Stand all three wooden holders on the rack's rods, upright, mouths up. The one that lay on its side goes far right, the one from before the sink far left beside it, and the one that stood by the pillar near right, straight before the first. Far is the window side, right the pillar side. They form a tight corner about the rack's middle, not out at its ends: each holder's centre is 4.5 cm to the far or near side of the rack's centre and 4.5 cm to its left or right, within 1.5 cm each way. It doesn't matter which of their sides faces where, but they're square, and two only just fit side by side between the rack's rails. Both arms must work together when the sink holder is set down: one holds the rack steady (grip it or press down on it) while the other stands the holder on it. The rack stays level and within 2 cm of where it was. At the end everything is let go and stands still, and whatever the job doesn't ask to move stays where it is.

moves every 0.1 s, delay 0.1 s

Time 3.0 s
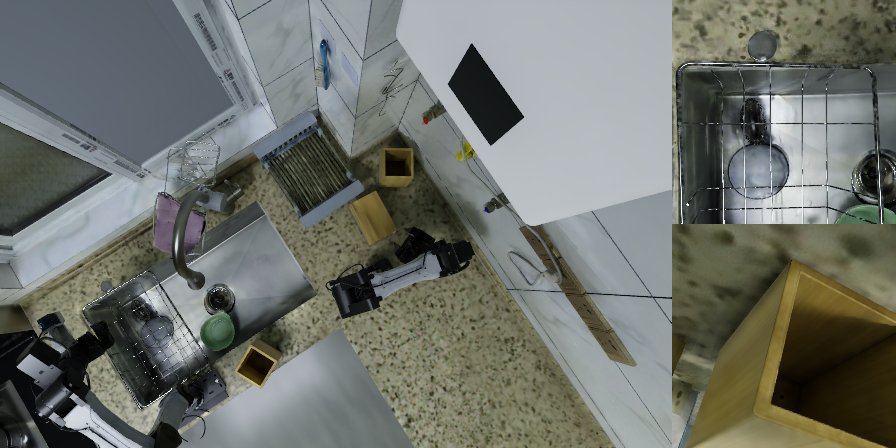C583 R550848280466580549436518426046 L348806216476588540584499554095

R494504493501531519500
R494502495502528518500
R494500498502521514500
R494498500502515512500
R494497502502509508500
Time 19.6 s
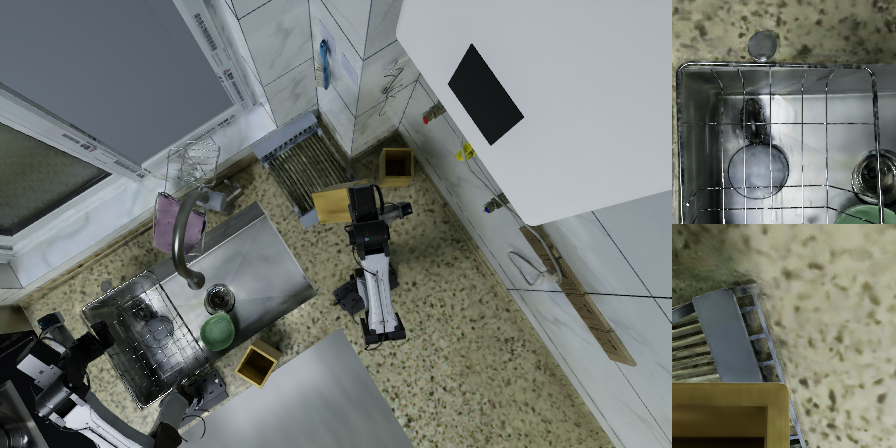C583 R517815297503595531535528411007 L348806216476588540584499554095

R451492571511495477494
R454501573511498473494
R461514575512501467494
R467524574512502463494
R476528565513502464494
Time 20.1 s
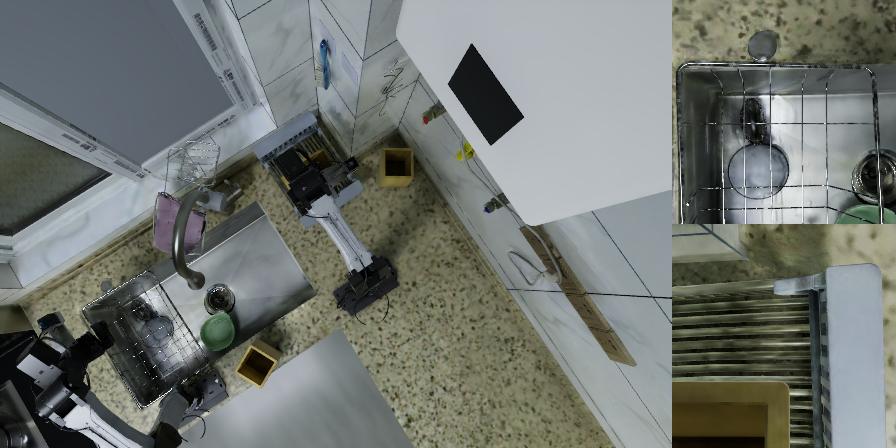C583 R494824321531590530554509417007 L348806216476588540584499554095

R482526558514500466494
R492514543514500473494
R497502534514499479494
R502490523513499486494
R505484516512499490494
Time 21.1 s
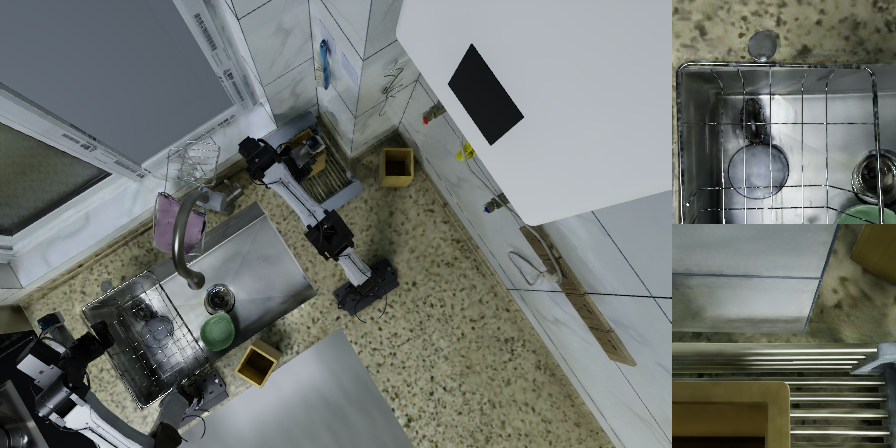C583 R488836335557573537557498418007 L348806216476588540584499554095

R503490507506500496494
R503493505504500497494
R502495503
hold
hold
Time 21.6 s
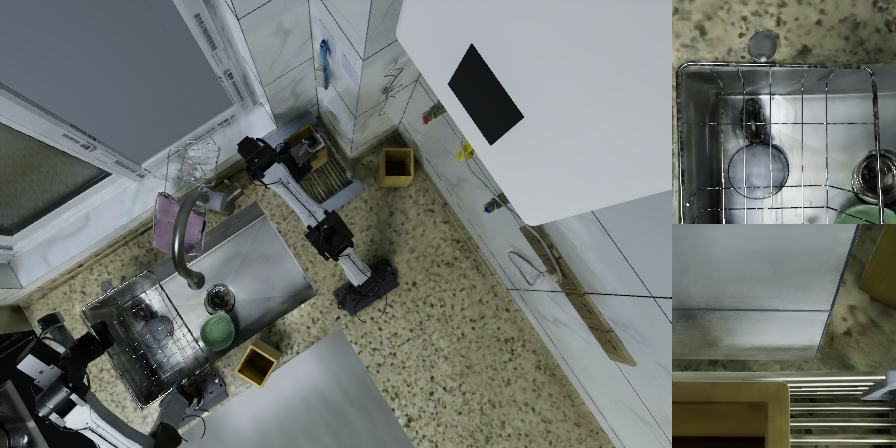C583 R489834337559569542557501418007 L348806216476588540584499554095

hold
R499502500
R499502500
R499502500
R499503499
R499502499
R500502499
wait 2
R501502501
R502503502
R505505505
R507508508
R510511511
R513513513
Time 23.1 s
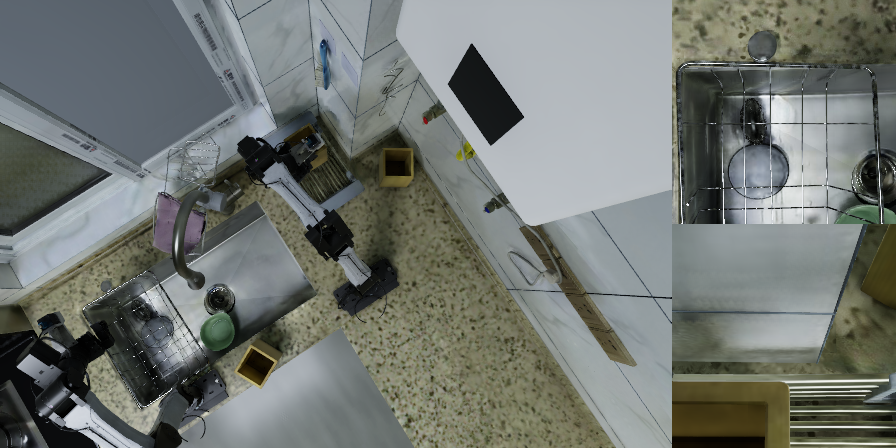C583 R489835338559569542557501418007 L348806216476588540584499554095

R511509511499499501494
R508508510
R506507508
R505506507
R505505506
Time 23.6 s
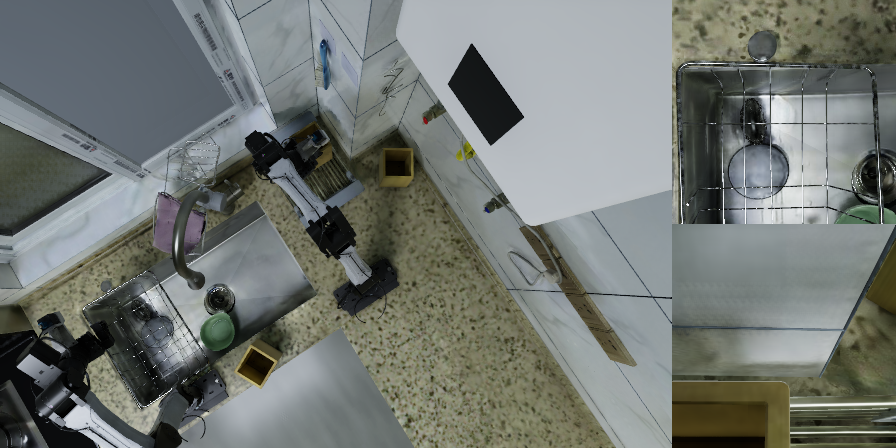C583 R492839341560569540557499418007 L348806216476588540584499554095

R504505505
R504505503
R504504503
R504505502
R505505501
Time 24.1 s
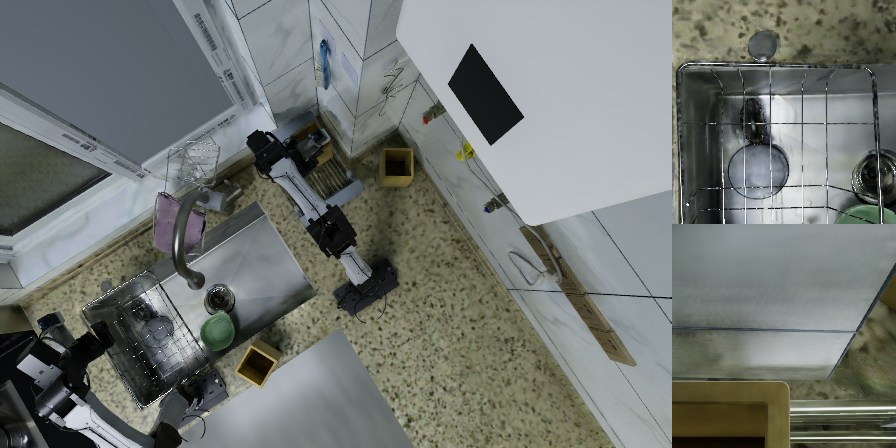C583 R492840342559569542558500418007 L348806216476588540584499554095

R505506501
R505505501
R505505501
R505505500
R505505500
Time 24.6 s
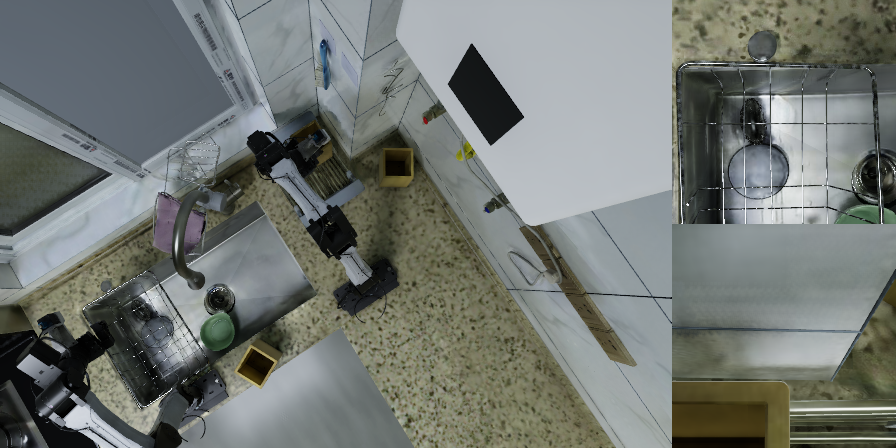C583 R492841342559569542558501418007 L348806216476588540584499554095

R505504500
R504504500
R503504500
R503503499
R502503499
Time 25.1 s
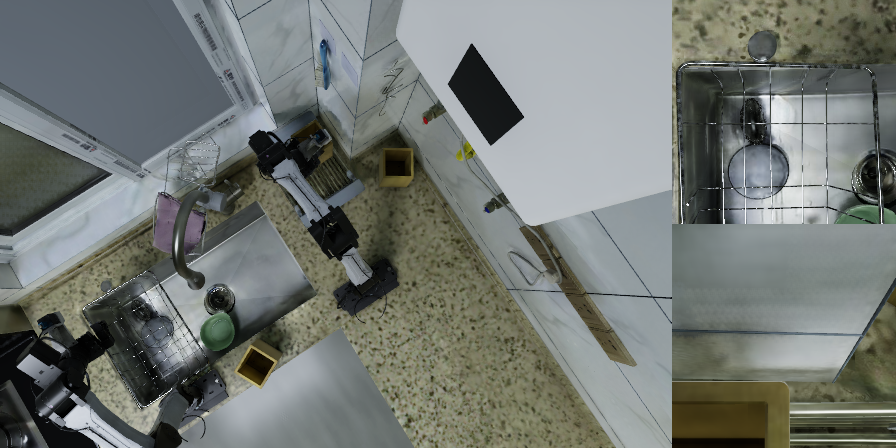C583 R493841343558570543558502419007 L348806216476588540584499554095

R502503499
R501503498
R501503498
R501503498
R501503498
R501503498
R500503499
R500503499
R500503499
R501503499
R500502499
R500502499498500500534
R500502499498500500534
R499502499498500500523
R493499498
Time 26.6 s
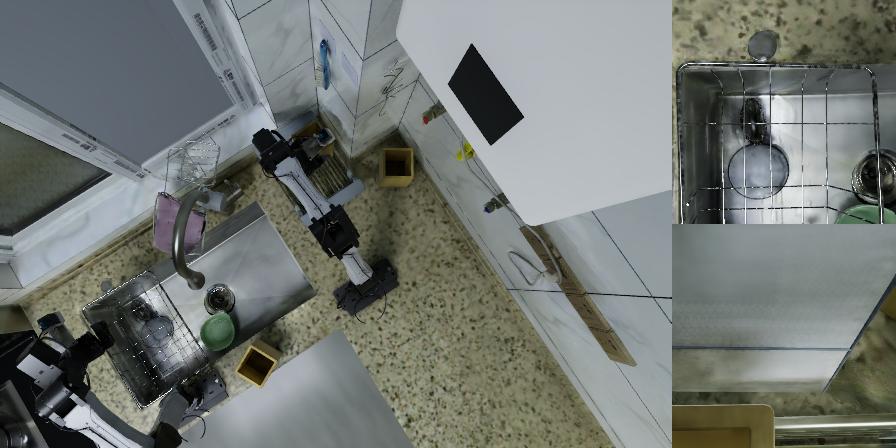C583 R496842343560569540556499417039 L348806216476588540584499554095

R492499498
R492499499
R493496499
R494493500
R497485502
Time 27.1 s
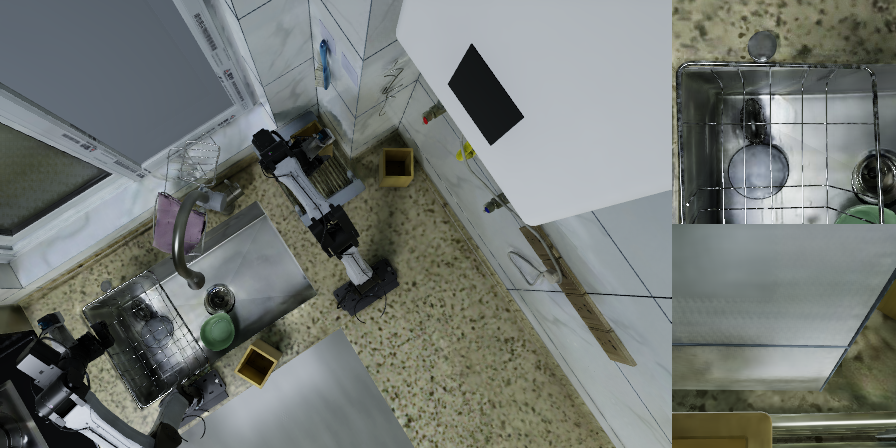C583 R495842342560570540557498418039 L348806216476588540584499554095

R499477503
R500465499501498503500
R501457495500497504500
R503454483498493508500
R504449473497489512500
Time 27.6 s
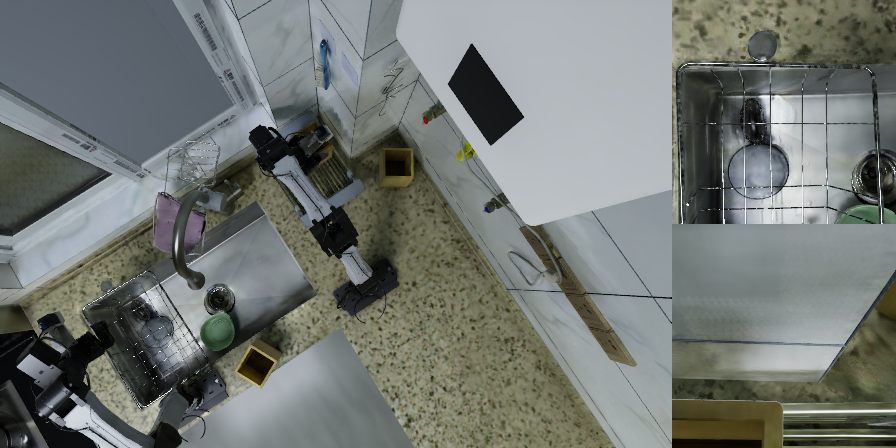C583 R493834342556573538559497419039 L348806216476588540584499554095

R509449462495484516500
R512454455494480518500
R519468455492477517500
R522479459491475517500
R529492472492474515500
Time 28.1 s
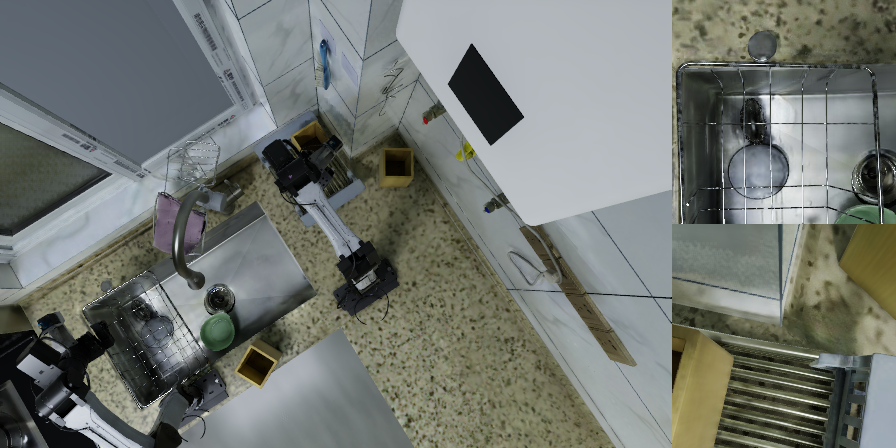C583 R500820323532587538575501434039 L348806216476588540584499554095

R531500481495473514500
R532509496499472511500
R532513508503470509500
R532515522508469506500
R533514532512468504500
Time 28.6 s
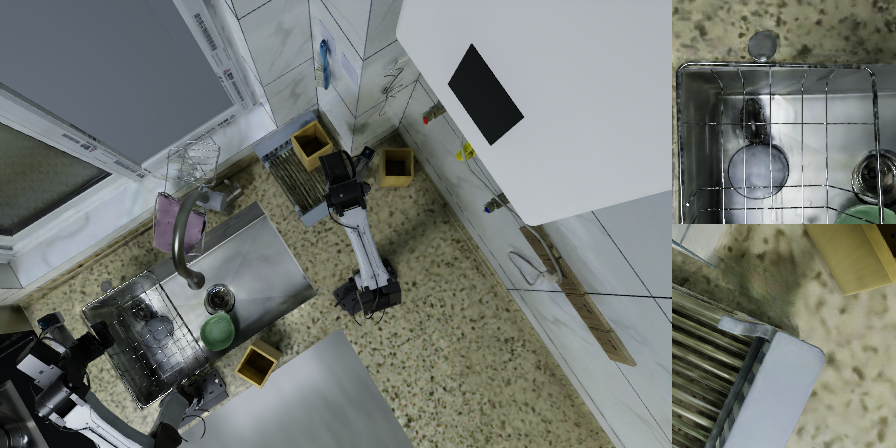C583 R519828315512595529589503454040 L348806216476588540584499554095

R536510539518468500500
R540507542522467497500
R538500540525469493500
R537494538526471491500
R527486533525476491500
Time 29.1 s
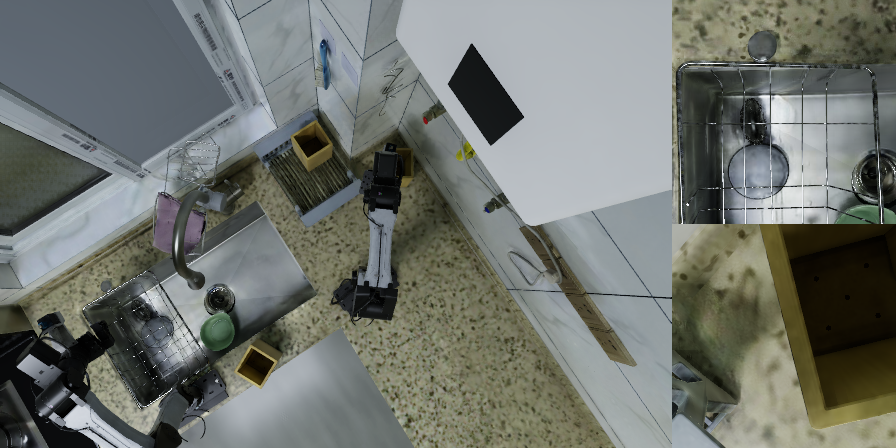C583 R537840322501593537598506481040 L348806216476588540584499554095

R520482529522481491500
R511479524519487493500
R506479519516491495500
R504480515514495496500
R504481513513497497500
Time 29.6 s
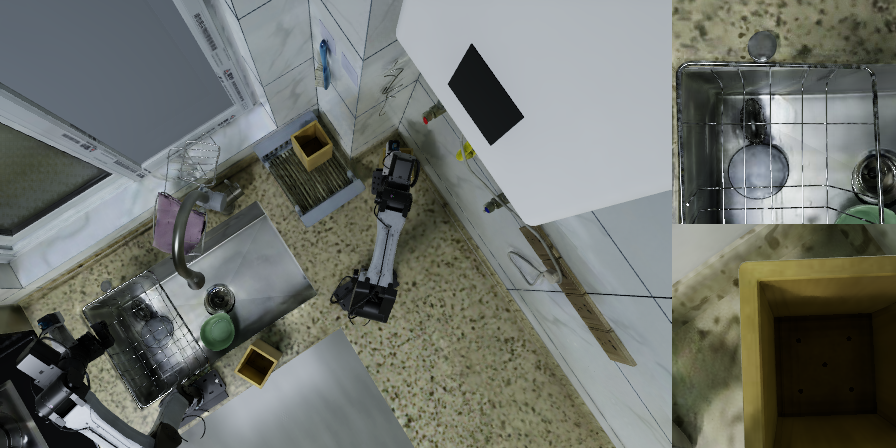C583 R540840326498589546600503498040 L348806216476588540584499554095

R505481512512499497500
R505481512512499498500
R504483511510500498500
R503489508507500499500
R501495506504500499500
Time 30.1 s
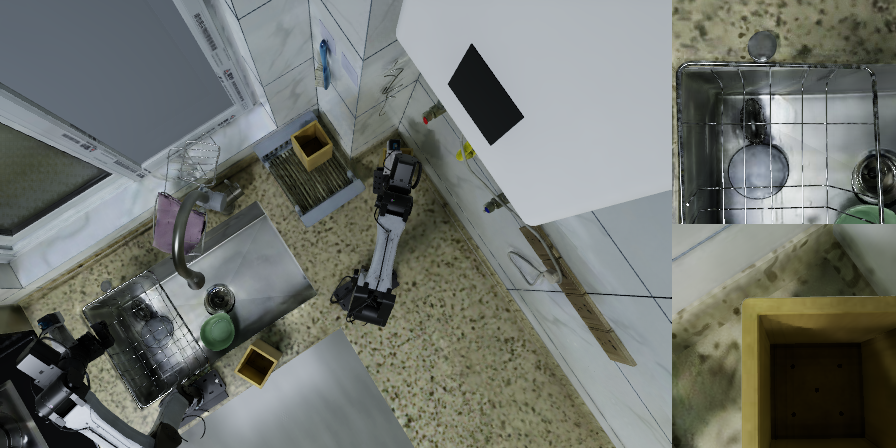C583 R541836328499584554600502499040 L348806216476588540584499554095

R501499503
hold
hold
hold
hold
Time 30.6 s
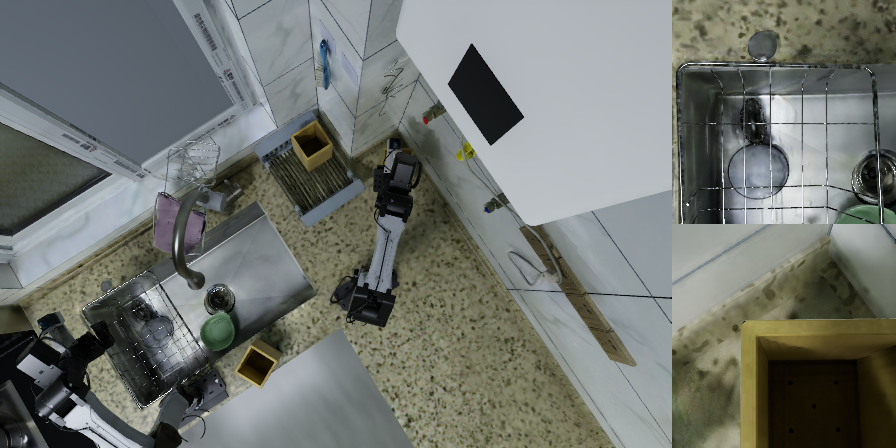C583 R541836329499583555600501499040 L348806216476588540584499554095

R499504501
R498507503
R495514509
R494520515
R495518514
R497519514
R499517513
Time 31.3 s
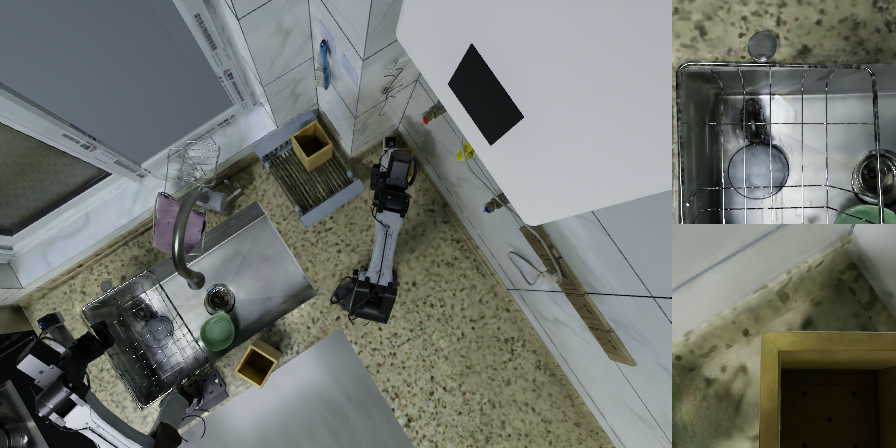C583 R539841332498584555600502501040 L348806216476588540584499554095

R498517513
R498517512
R499512509
R500510508
R500510506
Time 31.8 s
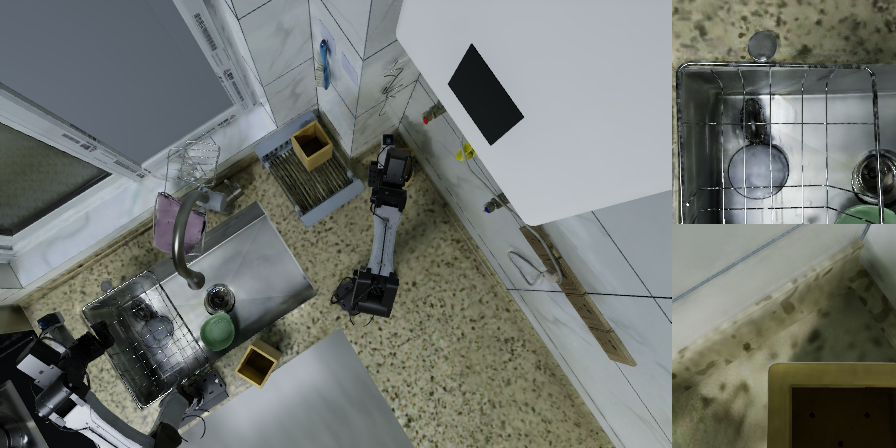C583 R538846335498583556600501501040 L348806216476588540584499554095

R500512506
R500514506
R500512505
R500511504
R500510504
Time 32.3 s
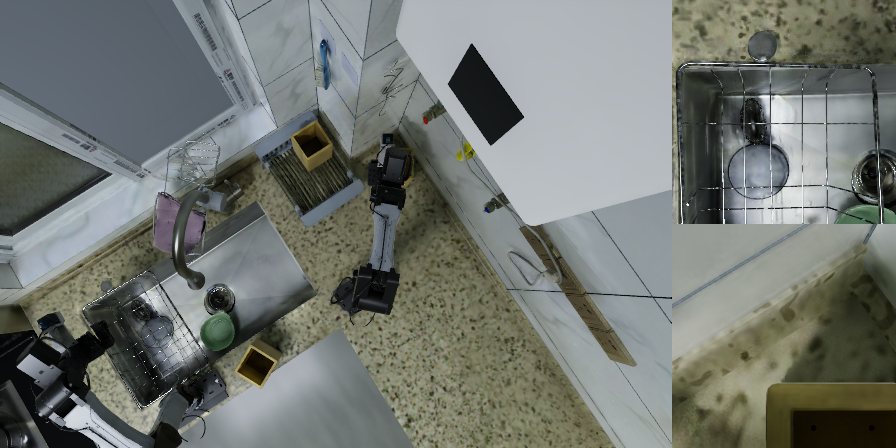C583 R538848337499583556600501501040 L348806216476588540584499554095

R500509503
R500508502
R500507501
R500506501
R500506501
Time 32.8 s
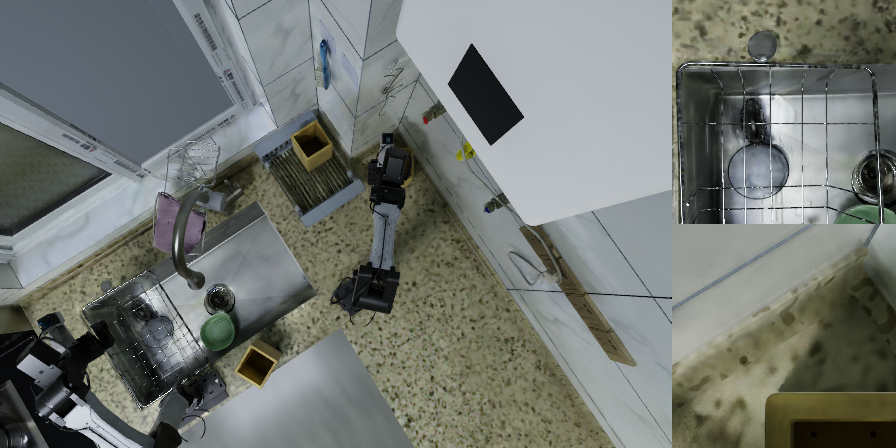C583 R538849337499583556600501500040 L348806216476588540584499554095

R500505500
R500503500
hold
hold
hold
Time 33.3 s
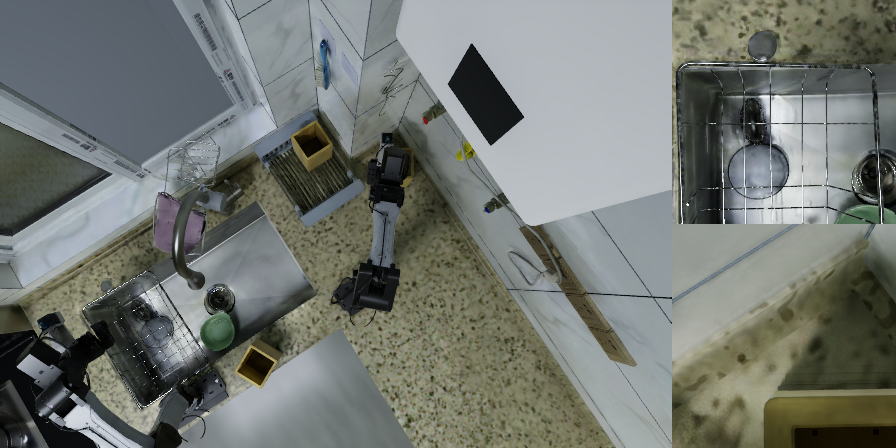C583 R538850338500583555600501499040 L348806216476588540584499554095

hold
R500500500500499500461
R500500500500499500461
R500500500500499500484
R500500500500499500494
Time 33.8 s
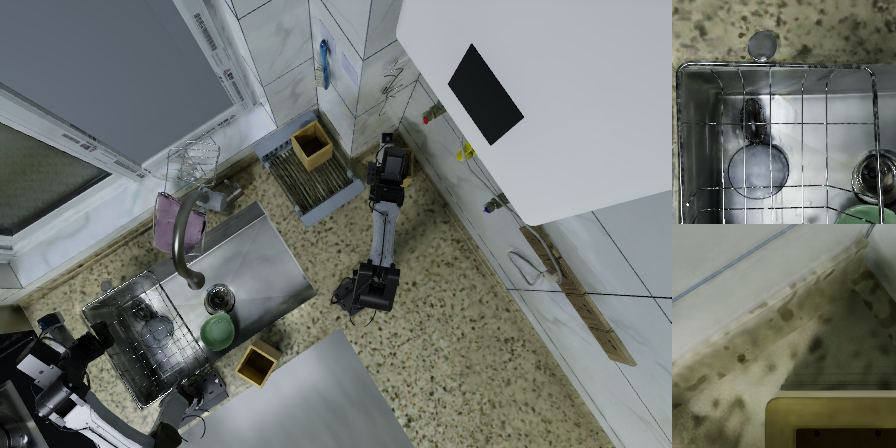C583 R538850338500583555600501499007 L348806216476588540584499554095

R500500500500499500494
R500500500500500500494
R500496500
R501491499
R500477494500499498494
R499463490501498496494
R496442479503497492494
R494424472507495488494
R488415464510493488494
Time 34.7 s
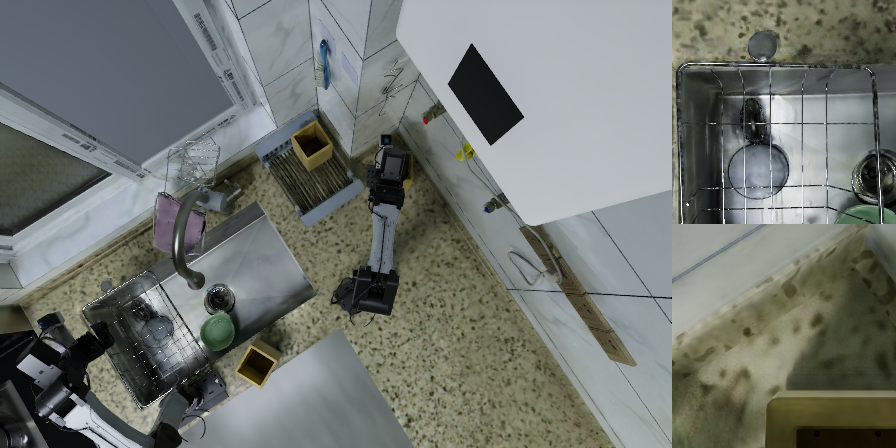C583 R536842332501585553600498501007 L348806216476588540584499554095

R484418458509491488494
R472432455507488493494
R462444455505485497494
R449455460504480503494
R441460466504477507494
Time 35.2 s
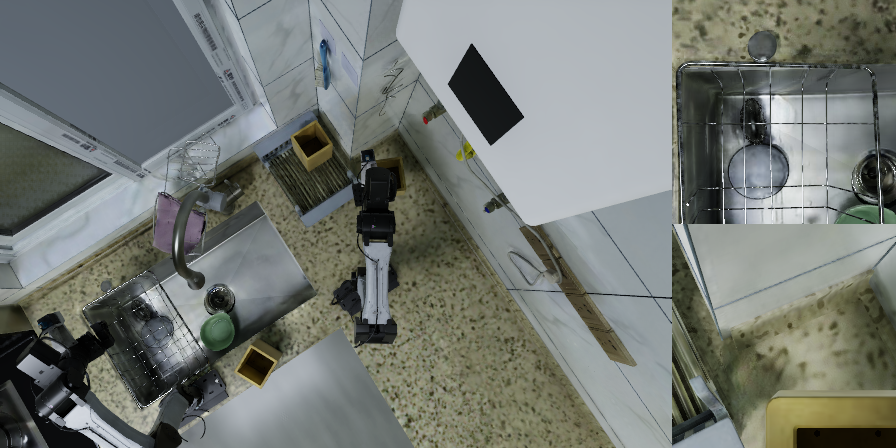C583 R523817317495579561598490520007 L348806216476588540584499554095

R435470478502475511494
R432478487500474513494
R437493503497478510494
R441505517496482506494
R455514528497488502494
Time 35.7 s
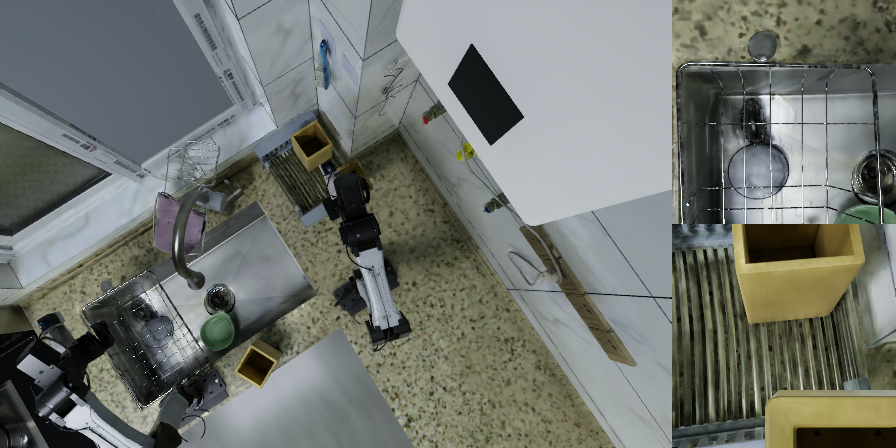C583 R498817312470583547586502551007 L348806216476588540584499554095

R465514535500493500494
R478505533505497501494
R485498527507499501494
R491488519509500502494
R495485513508500502494
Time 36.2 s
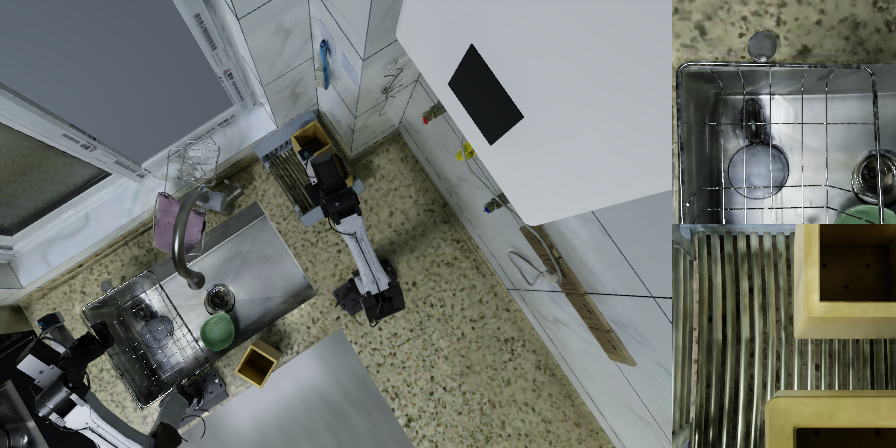C583 R489827320469587539582504557007 L348806216476588540584499554095

R497485509507500502494
R497485508507500502494
R497485508507500502494
R497485508507500502494
R498486507506500502494
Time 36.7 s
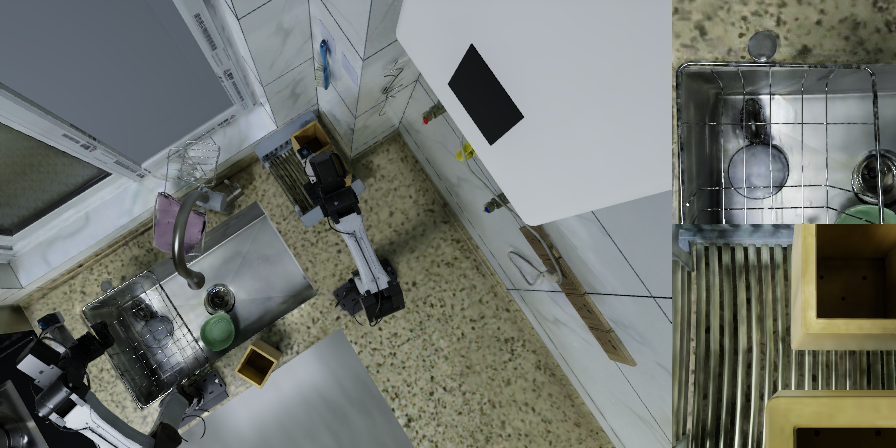C583 R489826322469586540582503557007 L348806216476588540584499554095

R498488505505500501494
R499489503504500501494
R499491502503500501494
R500494500
R500496499
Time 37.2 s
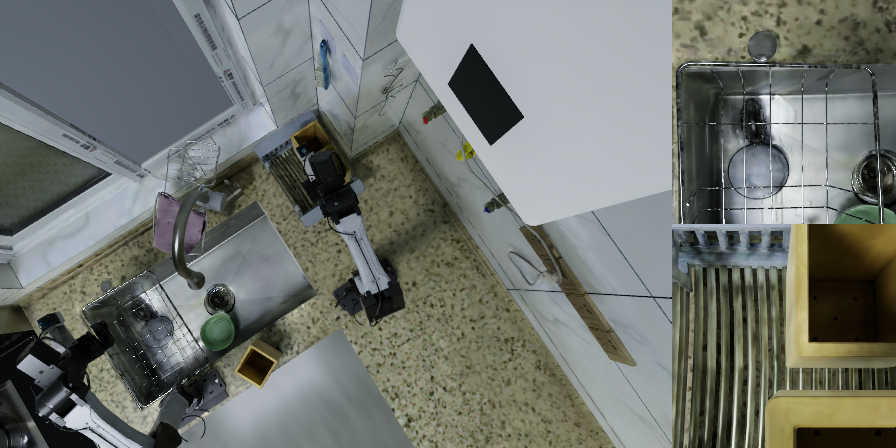C583 R488824323468584544582502557007 L348806216476588540584499554095

R500498499
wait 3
R500503501
R500505502
R500511505
R500518507
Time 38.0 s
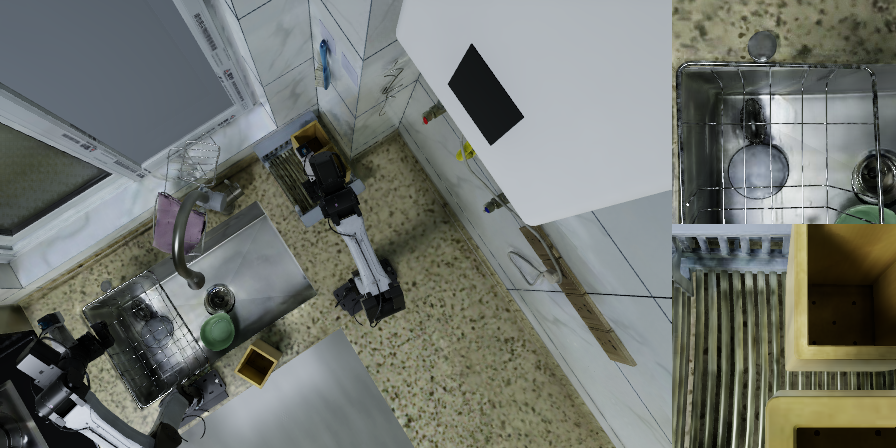C583 R488823323468583545582502557007 L348806216476588540584499554095

R501530508
R501541506
R502544505497499500494
R502538505
R502532506
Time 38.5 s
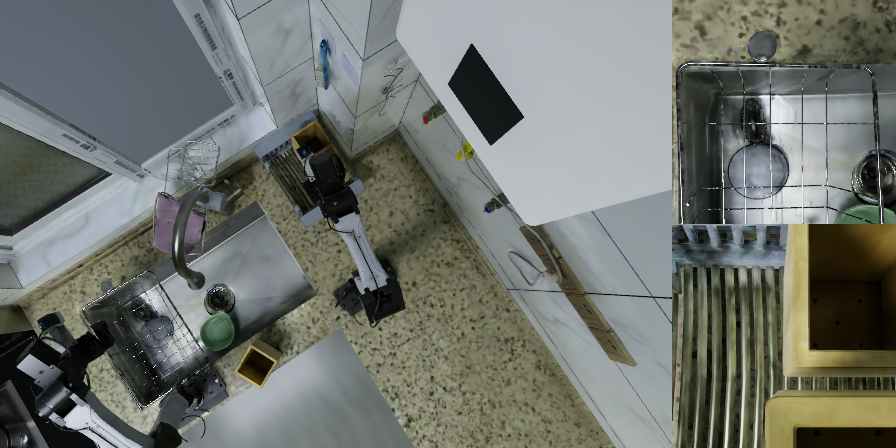C583 R488833325468584545583501556007 L348806216476588540584499554095

R500522504
R499521503
R500521501
R501524500497499500494
R502525498496499500494
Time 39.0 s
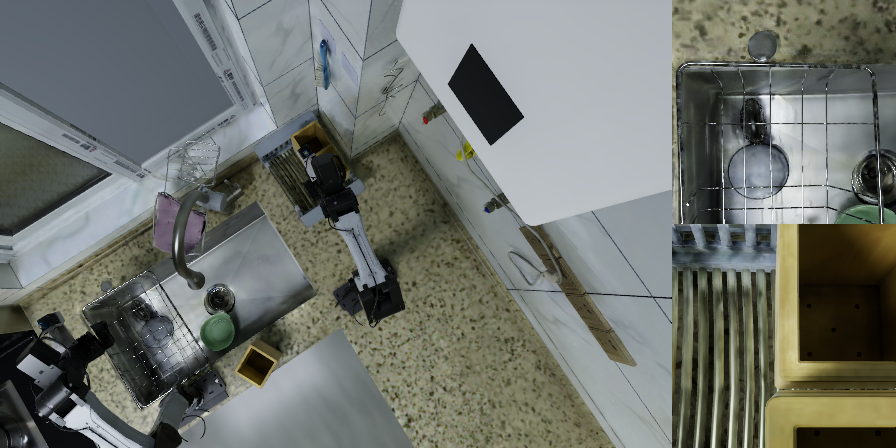C583 R488837326467582547582501557007 L348806216476588540584499554095

R502521498496499500494
R501522498496499500494
R501523498496499500494
R501523498496499500494
R501521497495499500494
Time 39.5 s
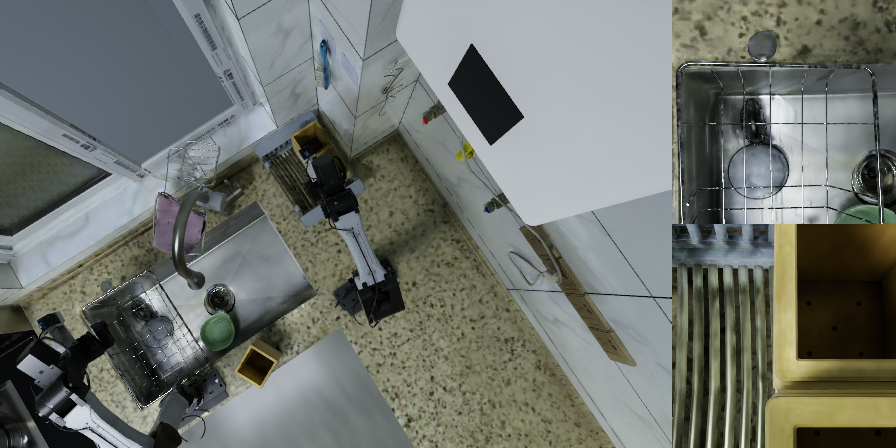C583 R488839327467582547583501556007 L348806216476588540584499554095

R501520497496499500494
R502519497496499500494
R502519497495499500494
R502517497496499500494
R501516497496499499494
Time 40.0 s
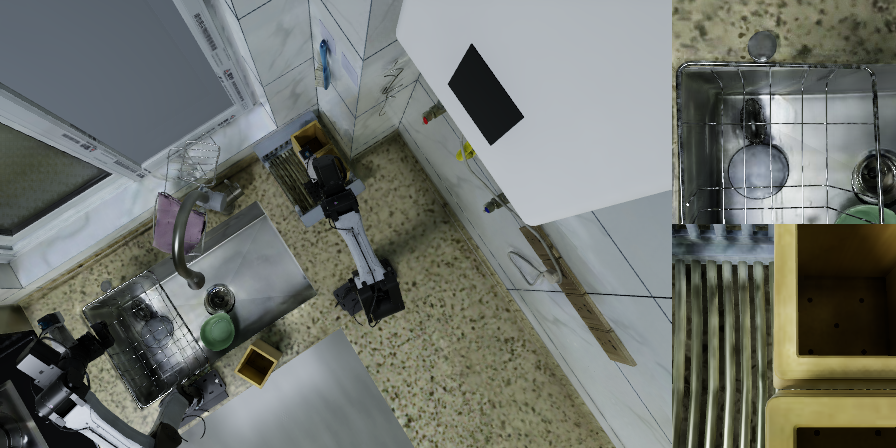C583 R488840327467582547583501556007 L348806216476588540584499554095

R501516497496499499494
R501516497495499499494
R501515497496499499494
R501510497497499500494
R501505497
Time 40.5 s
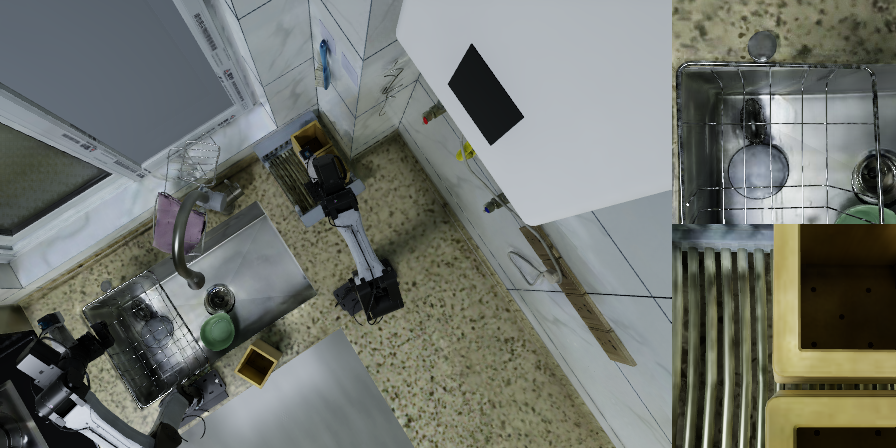C583 R489844326467584544582502557007 L348806216476588540584499554095

hold
hold
hold
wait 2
R500500499500500500534
R500500499500500500534
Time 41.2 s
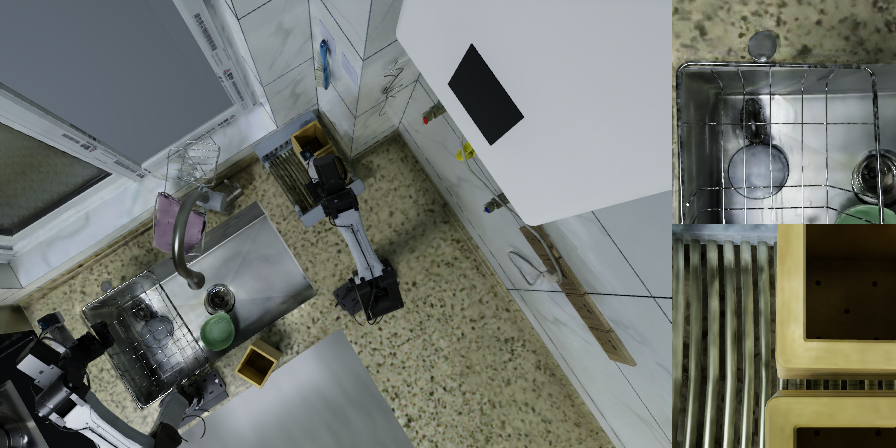C583 R488844326466583544582503557017 L348806216476588540584499554095

R501500499499501500523
R501502497
R501502496
R501502496
R501499497
R501496498
R500486499
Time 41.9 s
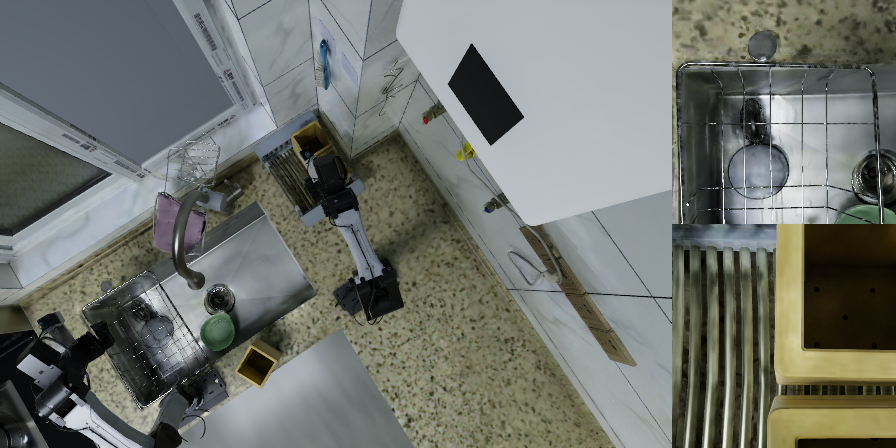C583 R488844326467584544582503557039 L348806216476588540584499554095

R499475502
R490464499501497500500
R483461493501494500500
R468468478501487500500
R455474467501481499500
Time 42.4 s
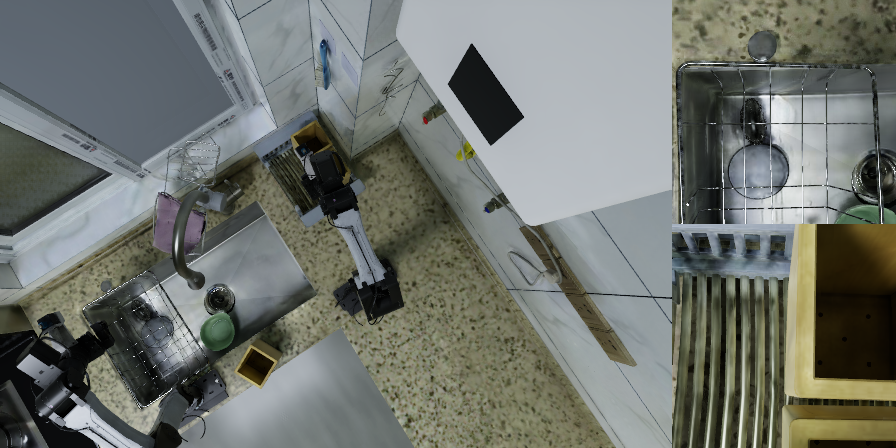C583 R483832326463582544579502562040 L348806216476588540584499554095

R446481453501476499500
R442483447502472499500
R445488440502471499500
R448491437501470499500
R455496433500470498500
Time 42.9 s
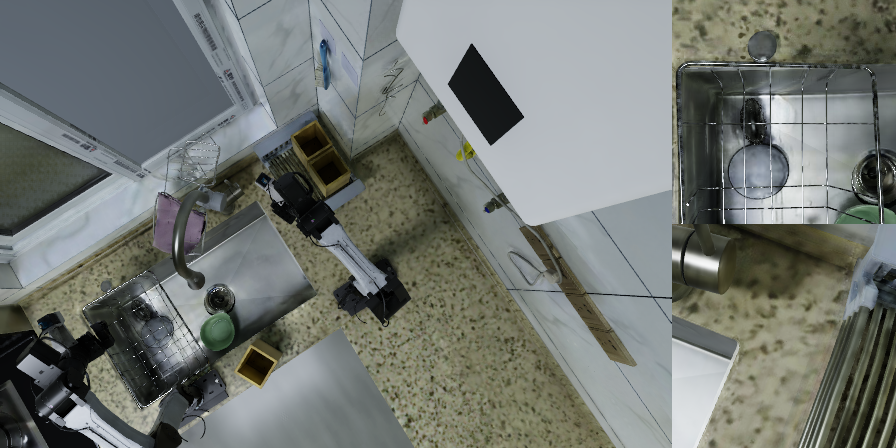C583 R460828303450582528549501587040 L348806216476588540584499554095

R459499429500470497500
R466503425499469496500
R471505423499469496500
R478508421499469495500
R482510419499469495500
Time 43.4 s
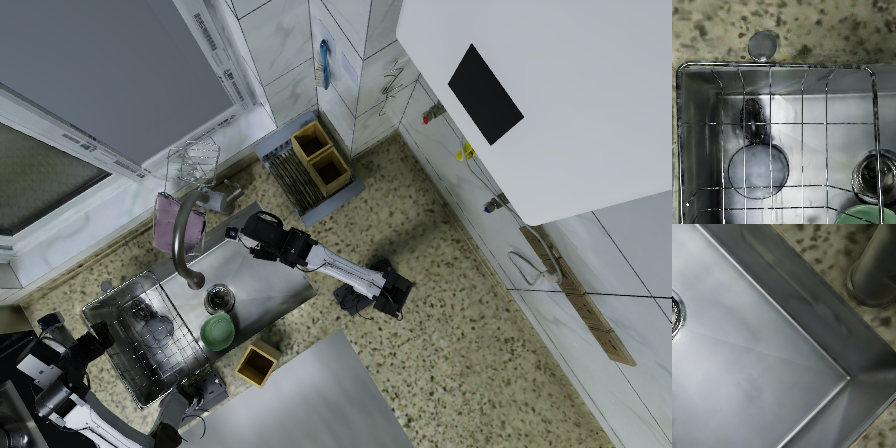C583 R445829272446584504508500600040 L348806216476588540584499554095

R488512417499469494500
R492513417499469494500
R498513417500469494500
R502511417500469495500
R508509417501469496500
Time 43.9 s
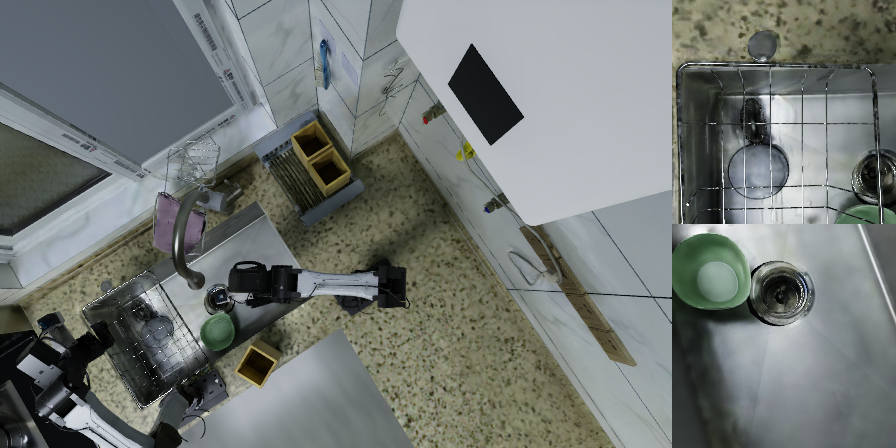C583 R442832236453586481464501593040 L348806216476588540584499554095

R512507418501469497500
R518505419501469498500
R521503420500469499500
R524502428500472499500
R524502436500475499500
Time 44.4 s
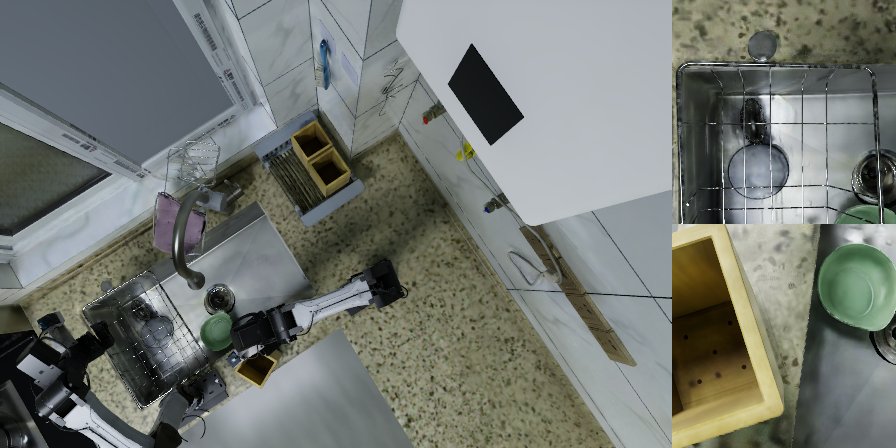C583 R451836203468588465428502569040 L348806216476588540584499554095

R518501454500482500500
R513500467500487500500
R504499482500493500500
R499498489500496501500
R497498493
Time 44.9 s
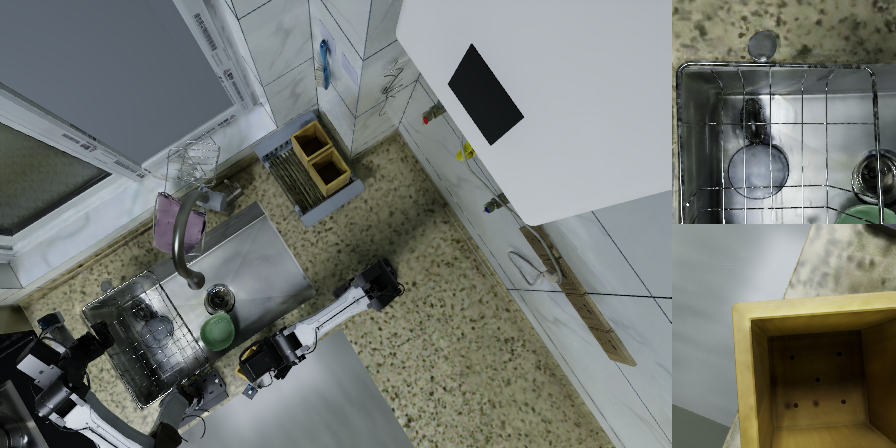C583 R458836192475589461418502557040 L348806216476588540584499554095

R498498494
R497498494
R497498494
R498499495
R499499497
R499499498
R499499499
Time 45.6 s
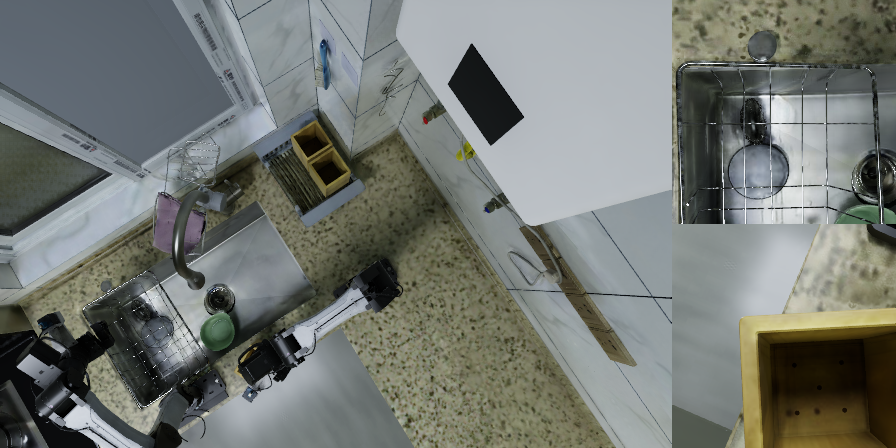C583 R457836190475588460417501555040 L348806216476588540584499554095

hold
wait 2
R500505497499499499500
R500510494
R500519490500497499500
R502525488500497499500
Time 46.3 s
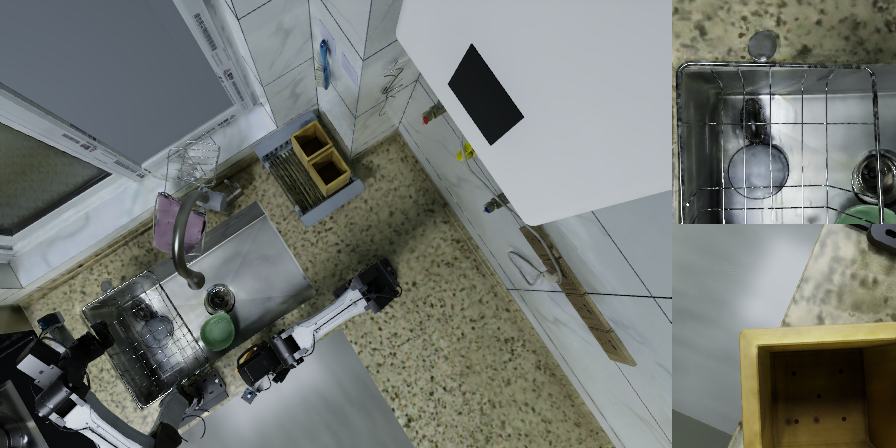C583 R456836188475588459416501554040 L348806216476588540584499554095

R503529490501497498500
R503523494
R501518496
R501516497500499500500
R502518498
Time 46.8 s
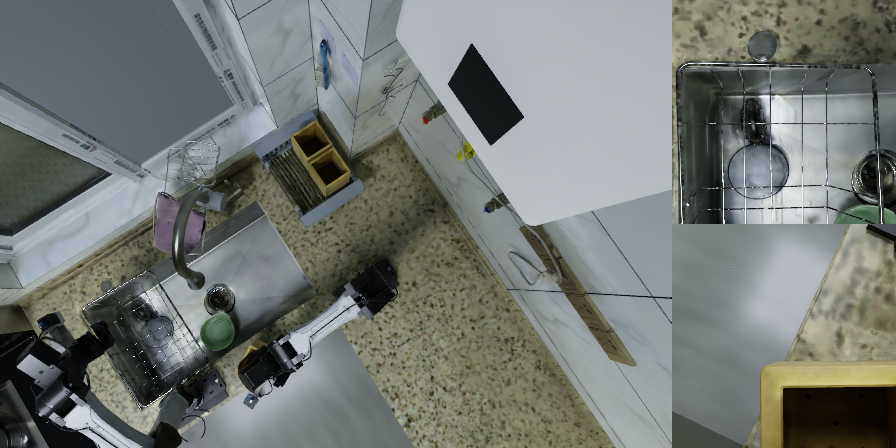C583 R456843185476588458414501552040 L348806216476588540584499554095

R503519498
R503519499
R503516500
R502516501
R502516501
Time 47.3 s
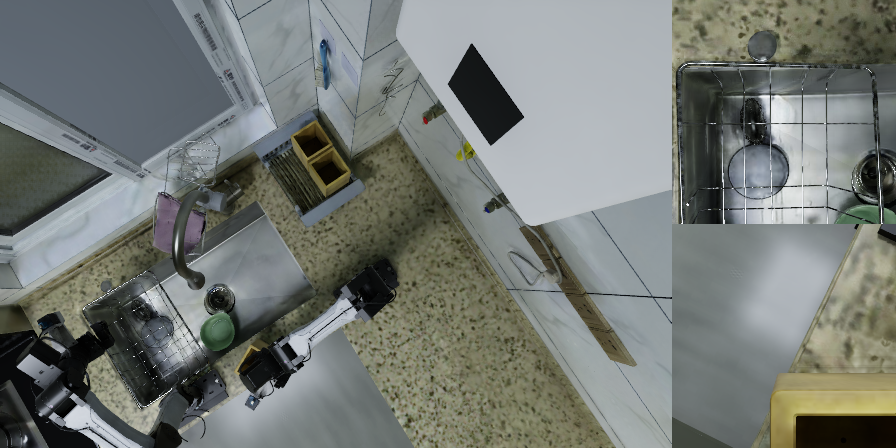C583 R456846183476587458414501551040 L348806216476588540584499554095

R503515502
R504513503
R504511504
R504510504
R504510504501501497500
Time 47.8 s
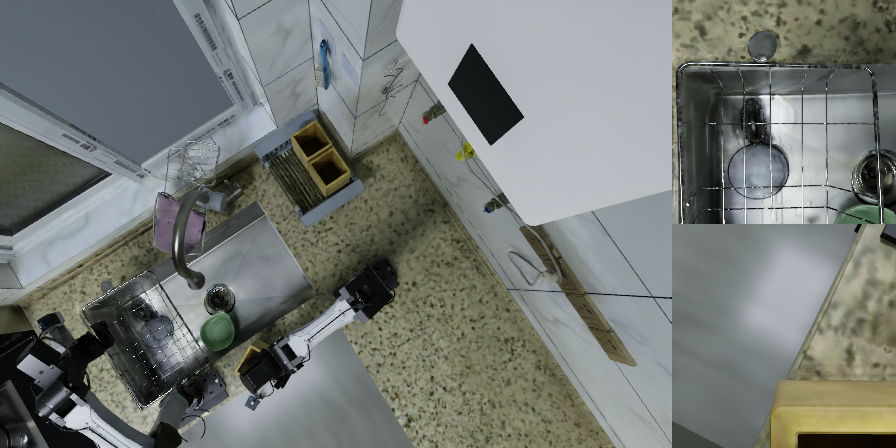C583 R455847183476587457414501550040 L348806216476588540584499554095

R504510505502501497500
R504509504
R502506503
R502503502
hold
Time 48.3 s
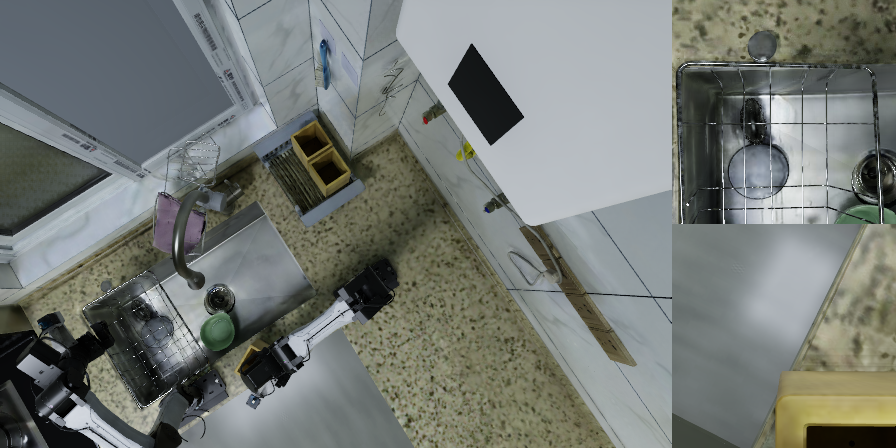C583 R457850183478588459414502550040 L348806216476588540584499554095

hold
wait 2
R500501501500500500461
R500501501500500500461
R500500501500500500484
R501500501500500500494
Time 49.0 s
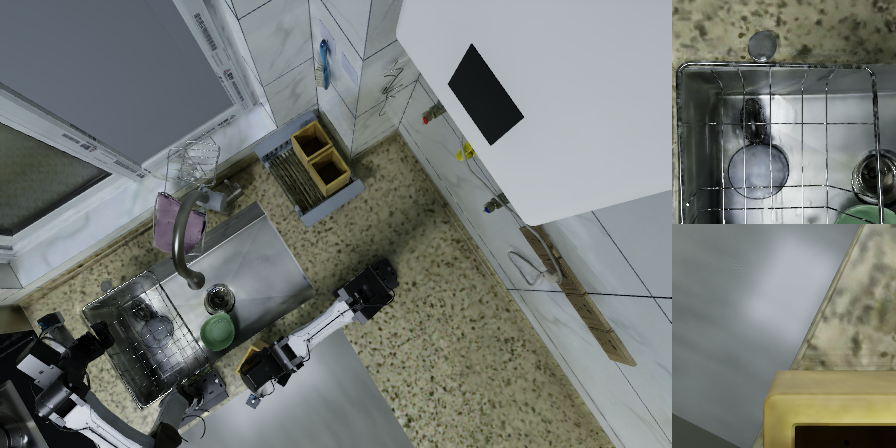C583 R456850183477588459414502551007 L348806216476588540584499554095

R501500501500500500494
R501500501500500499494
R500496502 L506498503501502500500
R499492503500501499494 L512496506502505500500
R493483514500506499494 L529490513505511499500
R487475526501510499494 L544484517507517498500
R479467547501520499494 L564476518511524497500
R473460561501526501494 L575471516513528495500
